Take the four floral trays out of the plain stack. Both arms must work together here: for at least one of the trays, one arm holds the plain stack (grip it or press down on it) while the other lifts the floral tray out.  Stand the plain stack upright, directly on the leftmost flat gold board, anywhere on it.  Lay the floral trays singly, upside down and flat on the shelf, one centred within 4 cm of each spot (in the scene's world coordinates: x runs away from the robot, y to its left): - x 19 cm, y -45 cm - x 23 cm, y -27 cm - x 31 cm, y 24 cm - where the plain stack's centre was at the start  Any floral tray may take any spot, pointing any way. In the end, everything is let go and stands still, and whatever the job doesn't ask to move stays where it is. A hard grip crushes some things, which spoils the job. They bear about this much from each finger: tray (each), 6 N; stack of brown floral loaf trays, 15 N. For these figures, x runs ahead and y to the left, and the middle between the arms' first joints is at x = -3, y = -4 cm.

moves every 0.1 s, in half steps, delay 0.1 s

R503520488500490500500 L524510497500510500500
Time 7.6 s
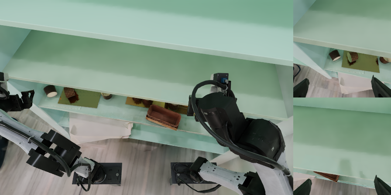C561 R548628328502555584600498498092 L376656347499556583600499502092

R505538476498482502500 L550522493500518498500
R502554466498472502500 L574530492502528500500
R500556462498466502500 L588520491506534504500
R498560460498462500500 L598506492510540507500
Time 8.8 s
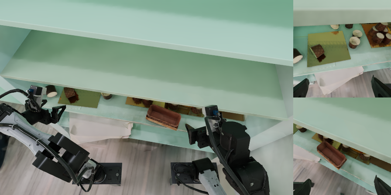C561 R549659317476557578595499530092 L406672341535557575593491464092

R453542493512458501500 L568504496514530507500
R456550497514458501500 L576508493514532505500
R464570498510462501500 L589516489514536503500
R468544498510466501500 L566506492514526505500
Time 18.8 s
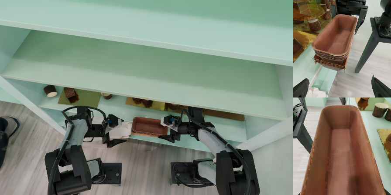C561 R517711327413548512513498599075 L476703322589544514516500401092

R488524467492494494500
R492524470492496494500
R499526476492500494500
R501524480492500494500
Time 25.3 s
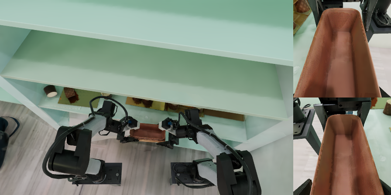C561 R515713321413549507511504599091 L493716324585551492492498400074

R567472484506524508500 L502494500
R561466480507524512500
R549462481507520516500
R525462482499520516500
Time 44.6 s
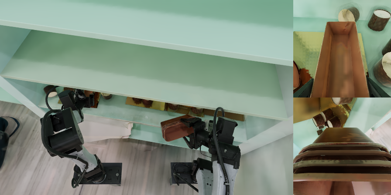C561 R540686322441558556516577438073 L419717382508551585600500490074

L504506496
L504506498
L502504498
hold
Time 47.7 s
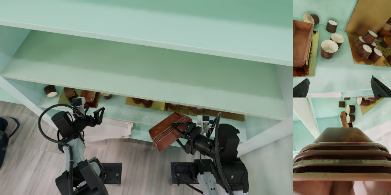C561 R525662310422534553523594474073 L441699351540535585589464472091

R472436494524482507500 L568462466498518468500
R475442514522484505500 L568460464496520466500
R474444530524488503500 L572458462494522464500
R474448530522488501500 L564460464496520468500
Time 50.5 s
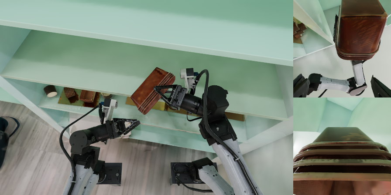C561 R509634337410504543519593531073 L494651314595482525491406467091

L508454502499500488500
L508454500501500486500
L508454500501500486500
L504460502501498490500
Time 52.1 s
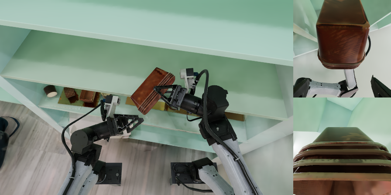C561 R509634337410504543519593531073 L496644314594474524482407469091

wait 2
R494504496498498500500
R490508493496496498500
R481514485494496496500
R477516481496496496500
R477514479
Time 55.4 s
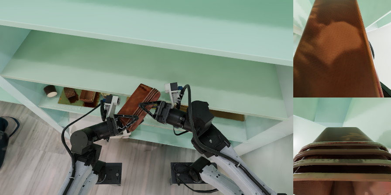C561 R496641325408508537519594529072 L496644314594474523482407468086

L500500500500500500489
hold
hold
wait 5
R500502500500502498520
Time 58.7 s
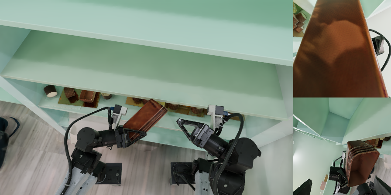C561 R526636309419500559520594528091 L501658305599492512499413451072

R491490485500494500500 L528582494558506533500
R495490490 L531586510556504533500
R500496496 L533590520554502535500
L538592530552500537500
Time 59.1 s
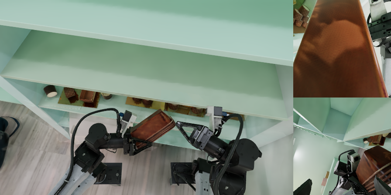C561 R525635306417500555519594529091 L506670303600507505509427433072

L540590536550502537500
L526566530538498528500
L528556534538500524500
L536548538539502524500
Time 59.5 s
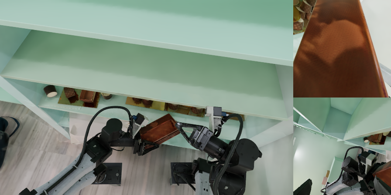C561 R525635306416500555519594529091 L512683306597524506519442421072

L536548536534502524500
L538548540534500524500
L545540545535500520500
L549540547533502520500
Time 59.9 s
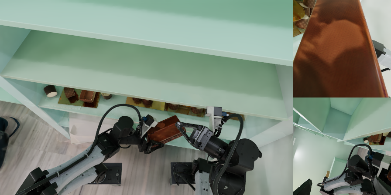C561 R525635306417500555519594529091 L518693311593536507524455414072

L551548547531500522500
L555548545531500522500
L557548547531500522500
L536532536523500515500
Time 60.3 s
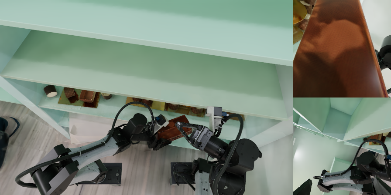C561 R525635306417500555519594529091 L527701317588546510527469409072

L538532536523500513500
L546536537523500511500
L561548542525502515500
L538540532519500513500
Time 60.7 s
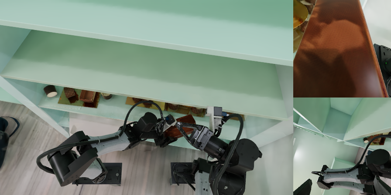C561 R525635306417500555519594529091 L535708322585551515528480406072

L538536530519500511500
L540532532519500509500
L544536531517502509500
L536536526515502509500
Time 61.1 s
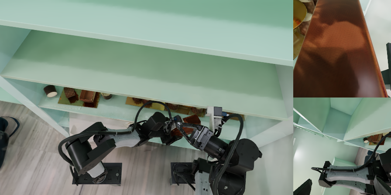C561 R525635306417500555519594529091 L541713326582554518529488405072

L527526520512502507500
L523520517512502505500
L521518515510500505500
L519518513508500506500
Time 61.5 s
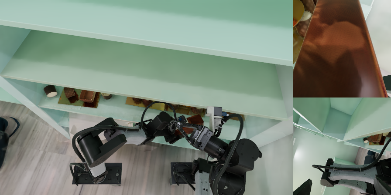C561 R525635306417500555519594529091 L546718329580556520529494404072

L517518511508502504500
L515518511508502504500
L515518511506502504500
L517516511506502504500
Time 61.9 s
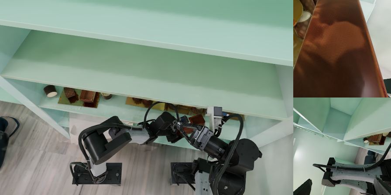C561 R525635306417500555519594529091 L548720331579557522529497404072

L515514509506502504500
L508510506506502502500
L504508502
L504508502
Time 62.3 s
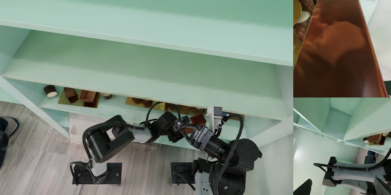C561 R525635306417500555519594529091 L550721332579557523529498404072

L502510500
L502510500
L500508500
L500504502
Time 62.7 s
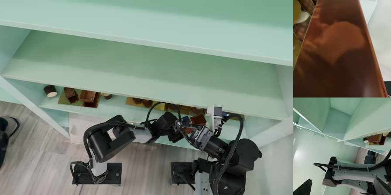C561 R525635306417500555519594529091 L550722332579557523528499404072

hold
hold
hold
hold
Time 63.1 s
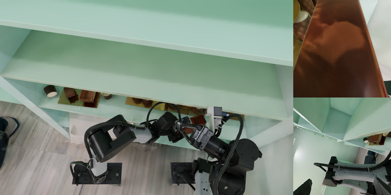C561 R525635306417500555519594529091 L550722332579557523528500404072

hold
L500504500
L500510500
L500518500
L498526500498498502500
L496530498
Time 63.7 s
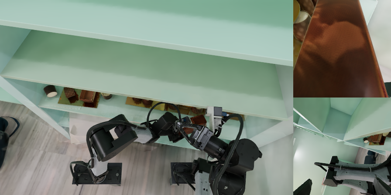C561 R525635306417500555519594529091 L551723332579556523528501404072

L494532498
L492530496496498504500
L490528495494498504500
L490520495494498504519
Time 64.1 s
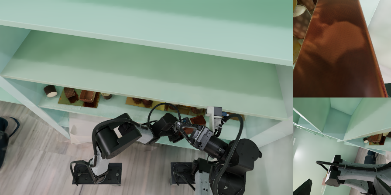C561 R525635306417500555519594529091 L551727333579557524528501404072

L492514494496498502519
L492512494496498502511
L492512494
L490514493
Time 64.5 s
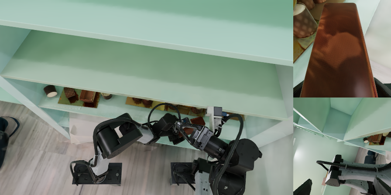C561 R525635306417500555519594529091 L551727333579556524528501404090

L490514493
L490498493
L492482492
L494456496498498498500
L498428498500498492500
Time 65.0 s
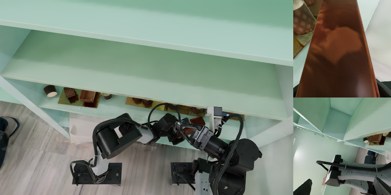C561 R525635306417500555519594529091 L550728332577559523529500404090

L506406506505496480500
L511392509510496469500
L508404508510496467483
L500424504506496474483
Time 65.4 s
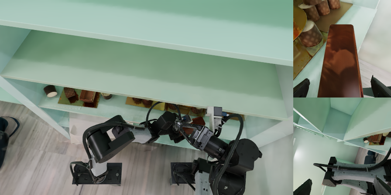C561 R525635306417500555519594529091 L552717333582551526530501405087

L494454500501496484491
L492470498497498490500
L492476498498498494500
L492476498
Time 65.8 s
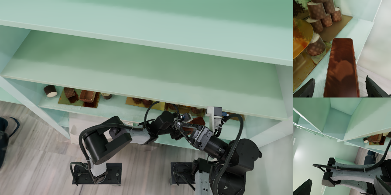C561 R525635306417500555519594529091 L552712334585545528531500405074

L494474498
L494474498
L494480500
L494494498
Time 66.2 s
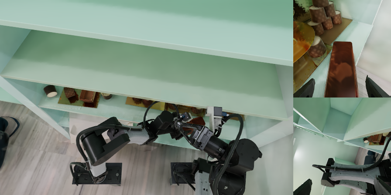C561 R525635306417500555519594529091 L552709334586543529532500405074

L496504498
L498506496
L500500498
hold
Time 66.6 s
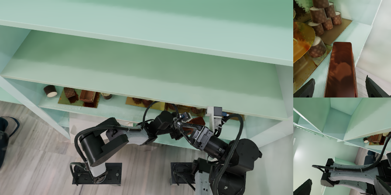C561 R525635306417500555519594529091 L552709333586543528532499405074

hold
hold
hold
L506506502502502496500
L512514503504502494500
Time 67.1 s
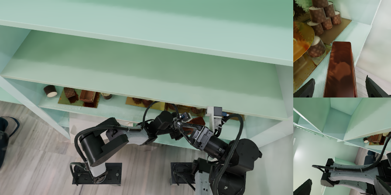C561 R525635306417500555519594529091 L552709333586542528531499405074

L518528503504502492500
L516552503
L512564501496502502500
L510554501
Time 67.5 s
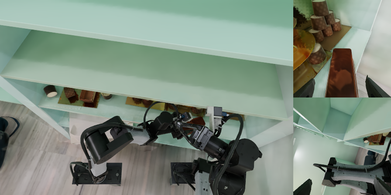C561 R525635306417500555519594529091 L554709334589535529531501405074

L508546502
L508544502
L508538502
L510536501
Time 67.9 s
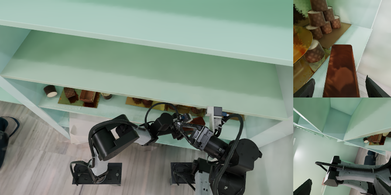C561 R525635306417500555519594529091 L555712335589535528530500405074

L512532503
L512528503
L512522503
L512514503
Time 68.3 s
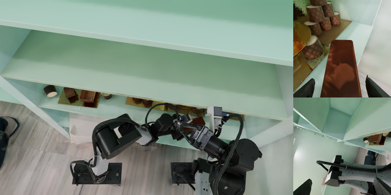C561 R525635306417500555519594529091 L555716335589537528530500405074

L512512503
L512512503
L510508503
L510500501
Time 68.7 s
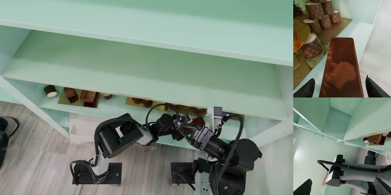C561 R525635306417500555519594529091 L556717335588537528530499405074

L508496502
L504498500
hold
hold
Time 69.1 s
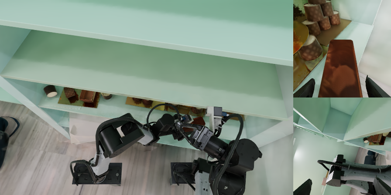C561 R525635306417500555519594529091 L557717335589537527530499404074

hold
L498502500500498500480
L498502500500498498480
L498502500500498500490
L496506500
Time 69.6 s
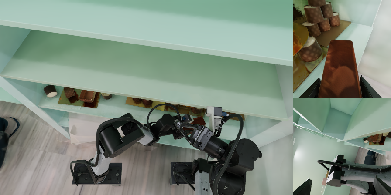C561 R525635306417500555519594529091 L557716335589535527530499404056

L496506500
L496506500
L496506498
L498506498
L498506498
L498504498
L498504498
L498504498
L498504498
L498504498
L498504498
L498504498
L498504498
L498504498
hold
L502502502
L506502506
L510502507
L513502511500498500500
L515490511502498498500
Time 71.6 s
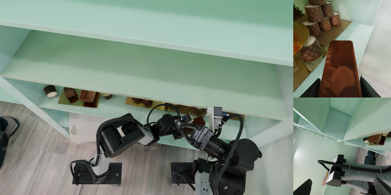C561 R525635306417500555519594529091 L557717335589536528530499405056

L513480509502498496500
L513464509504498492500
L513446511505498490500
L513428511507498488500
L515410511509498485500
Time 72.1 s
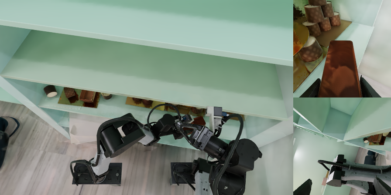C561 R525635306417500555519594529091 L557717335589536528530499405056

L517398511511500483500
L519388513511500481500
L519400513511500483500
L519412513511500483500
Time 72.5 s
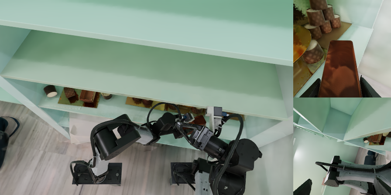C561 R525635306417500555519594529091 L557712335589536528531499405056

L517426513509500485500
L515432511509500485500
L517430511509500485500
L517430513509500483500
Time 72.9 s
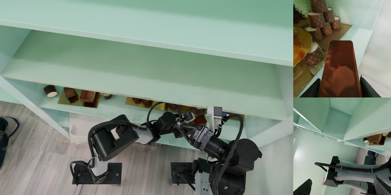C561 R525635306417500555519594529091 L557710335589536529531499405056

L515438511509500485500
L506464506506500492500
L502486504
L500496502
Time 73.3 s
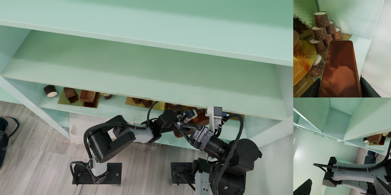C561 R525635306417500555519594529091 L559703336591529530531501405056

hold
hold
hold
hold
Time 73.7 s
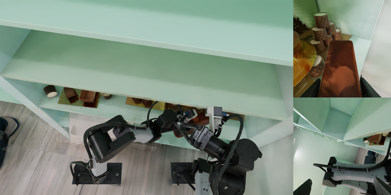C561 R525635306417500555519594529091 L560702336591529530531501405056

L474498508498498500500
L449498511
L423500511496500504500
L405514512492500508500
L402524506493502510500
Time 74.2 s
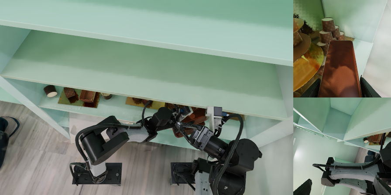C561 R525635306417500555519594529091 L553698339591526533533501406056

L434530494494506508500
L433534490495508510500
L423538491493508510500
L406534498493506510500
